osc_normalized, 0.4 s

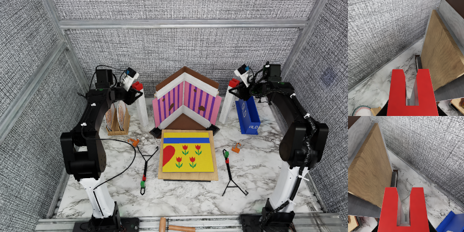R 535 -229 259, 58 64 -50, 73 -68 -2, 32. L 518 226 264, 62 -60 -50, -69 -72 0, 32. Camera -151 66 873, 65 -1 -76, -2 -100 0

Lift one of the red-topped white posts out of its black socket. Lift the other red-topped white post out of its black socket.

[-0.010, 0.001, -0.067, -0.009, 0.011, 0.000, 0.58, -0.007, -0.004, -0.061, 0.000, 0.000, 0.000, 0.58]
